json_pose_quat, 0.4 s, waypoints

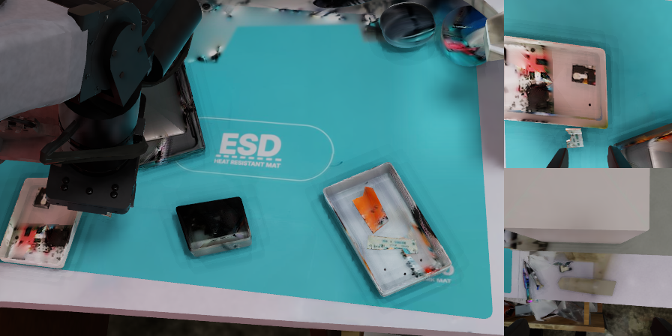R 276 -355 316, 46 2 -89, 0 -100 -2, 92. L 325 225 36, 6 28 -96, 100 -3 6, 31. Camera -2 -6 703, 45 12 -88, 6 -99 -11
{"right": {"position": [0.276, -0.355, 0.316], "rotation": [0.011, -0.971, 0.003, -0.238], "gripper": 0.092}, "left": {"position": [0.325, 0.225, 0.036], "rotation": [0.080, -0.709, -0.690, -0.122], "gripper": 0.031}}

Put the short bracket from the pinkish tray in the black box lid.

{"left": {"position": [0.310, 0.227, 0.009], "rotation": [0.117, -0.711, -0.687, -0.097], "gripper": 0.032}}
